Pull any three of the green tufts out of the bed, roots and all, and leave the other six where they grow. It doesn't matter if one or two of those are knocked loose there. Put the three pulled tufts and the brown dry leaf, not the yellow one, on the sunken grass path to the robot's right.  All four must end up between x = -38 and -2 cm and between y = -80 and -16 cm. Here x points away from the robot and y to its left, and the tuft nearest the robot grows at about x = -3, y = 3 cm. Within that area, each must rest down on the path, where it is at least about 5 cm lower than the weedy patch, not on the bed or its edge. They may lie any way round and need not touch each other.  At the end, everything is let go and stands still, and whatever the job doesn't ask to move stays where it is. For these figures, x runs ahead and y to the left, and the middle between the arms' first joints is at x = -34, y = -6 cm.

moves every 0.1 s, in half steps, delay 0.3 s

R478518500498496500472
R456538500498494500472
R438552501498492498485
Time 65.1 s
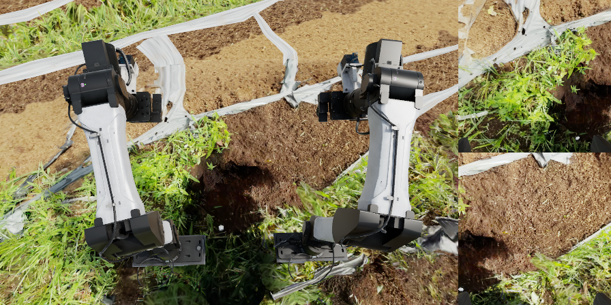C560 R572645363498588548600501503094 L448643361500587549600499502095

R434550503502494498500
R439542509506496498500
R461526511508500499500
R461528513508502499500
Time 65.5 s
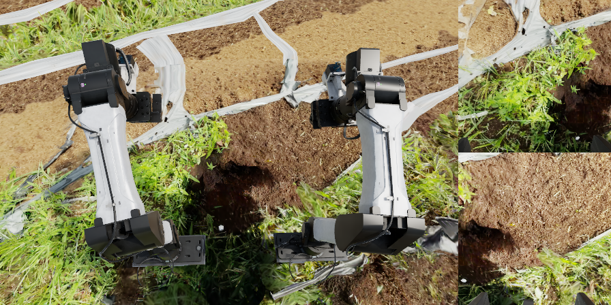C560 R564653362494590543599502510067 L448643361500587549600499502095

R455532514508500499500
R439544509504496498500
R453530510
R455530514506502500500
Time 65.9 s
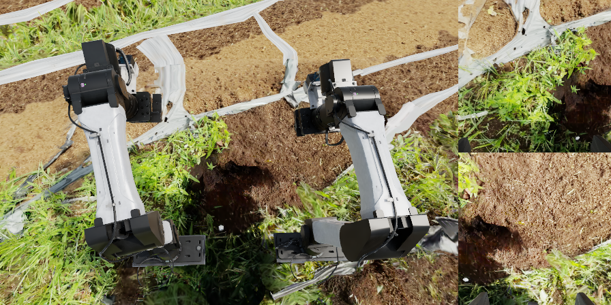C560 R556660362493591541599501514067 L448643361500587549600499502095

R453536516506502500500
R439550511504498500500
R453538512
R453538516504500500500
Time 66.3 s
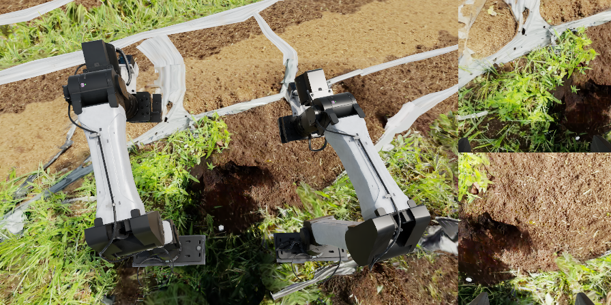C560 R547667361492591540598500519067 L448643361500587549600499502095

R449540518504500500500
R435552513502496500500
R451542512
R451540514502500500500
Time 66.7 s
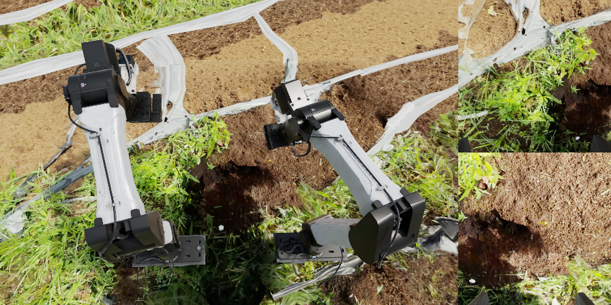C560 R538675361491592539597500523067 L448643361500587549600499502095

R447538514504498500500
R435550511502496500500
R451542510
R451542512502498500500
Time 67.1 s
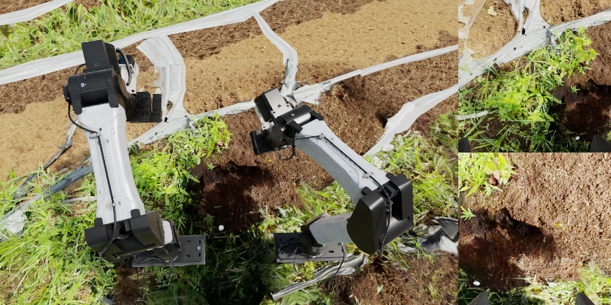C560 R529682361490592537596500528067 L448643361500587549600499502095

R445542512504498500500
R433554509502494500500
R448546508
R449544510502498500500
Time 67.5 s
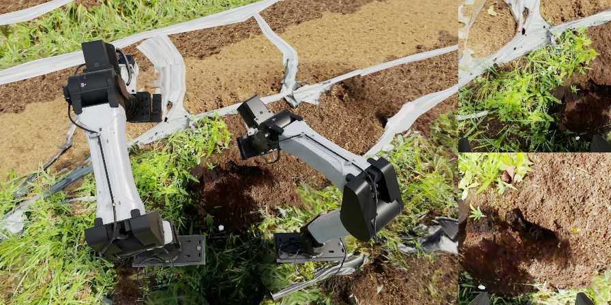C560 R521690362489593535595500532067 L448643361500587549600499502095

R445544510504498500500
R433554509502494500500
R447542510
R447536512504498502500
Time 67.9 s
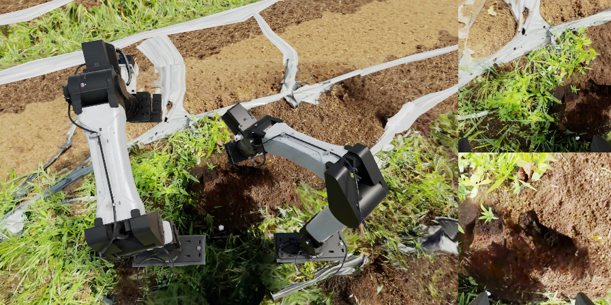C560 R512698361488594532593500536067 L448643361500587549600499502095

R443528515504498504500
R439530515504496504500
R443526515504496504500
R453518516504498504500
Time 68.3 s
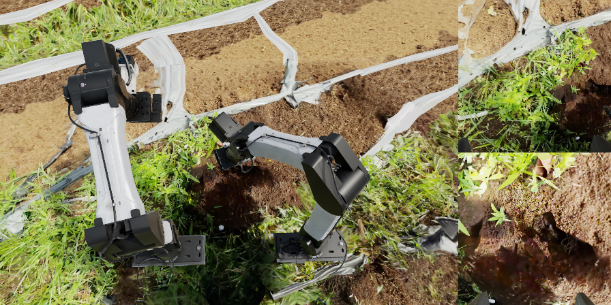C560 R504707361488595530592499540067 L448643361500587549600499502095

R459510515504498504500
R463508513
R467506511
R471506508
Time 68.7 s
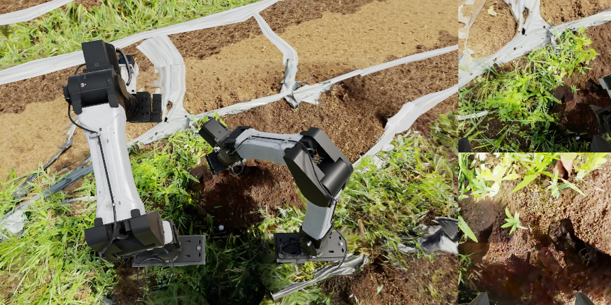C560 R498713361488595528590499543067 L448643361500587549600499502095

R473506510504500502500
R475506510
R473506510502498502500
R477502510
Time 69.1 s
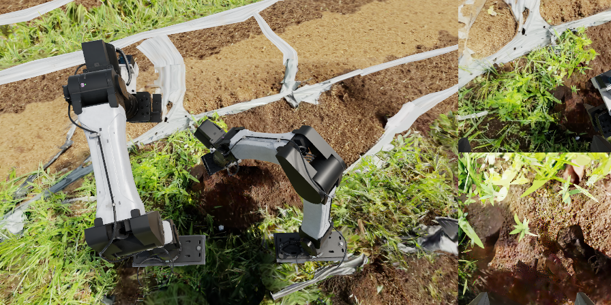C560 R494715361487595528590500544067 L448643361500587549600499502095

R483500509
R487498507
R486496505
R488496505
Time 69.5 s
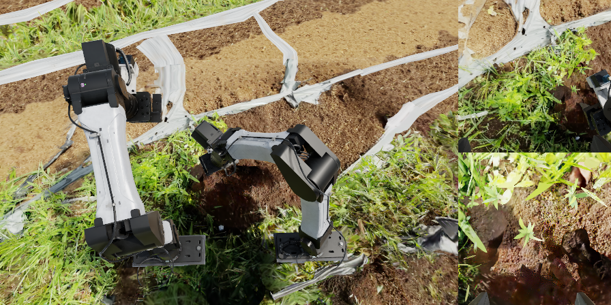C560 R493716362487595528590500544067 L448643361500587549600499502095

R488498505
R490498505
R492500503
hold
hold
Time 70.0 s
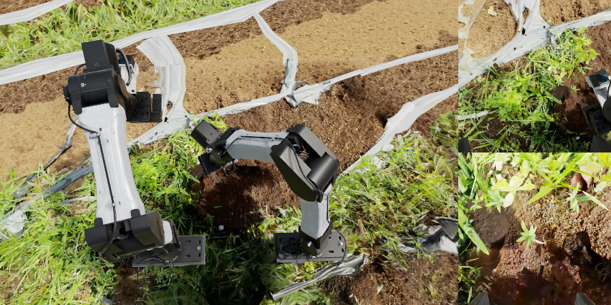C560 R492716362486595529590500545067 L448643361500587549600499502095

hold
hold
hold
R493526511490502495500
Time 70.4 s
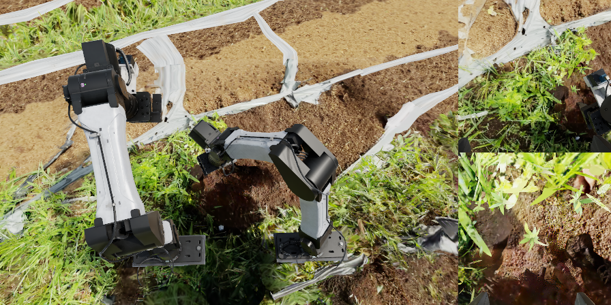C560 R491716362485595529589500545067 L448643361500587549600499502095

R484554521479502488500
R487550517479502490500
R498564506473500486500
R506566502469500484500
R500550502473498488500
R508554495479498492500
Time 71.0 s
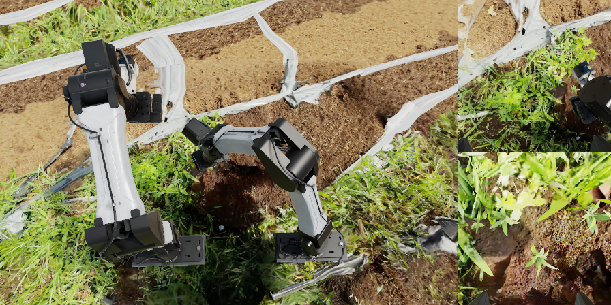C560 R486723366489597524590499544067 L448643361500587549600499502095

R515552485485498493500
R511554487490496497500
R507562491492496499500
R507546493494496500500
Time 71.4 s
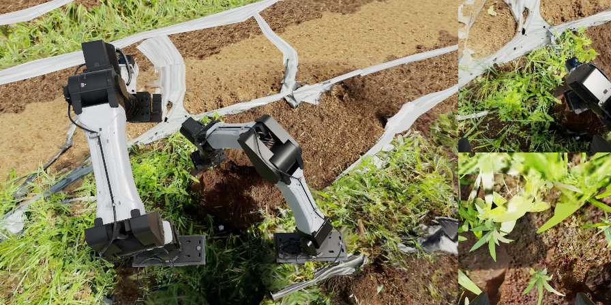C560 R485731369494599515590499543067 L448643361500587549600499502095

R509528493494498500500
R511514491494498500500
R515512489494498498500
R515512487492498499500
